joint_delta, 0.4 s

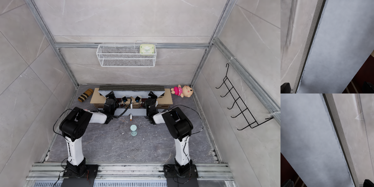R joints 28 116 54 49 28 -63, 497 -132 122, 98 -2 -20, 18 -36 92, 89. L joints -25 114 53 48 -24 65, 501 149 118, 97 -1 -23, -22 -34 -92, 89. Camera -125 -53 888, 65 -1 -76, 0 -100 0

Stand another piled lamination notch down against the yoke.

R515389561113497520501 L487384553132489484501
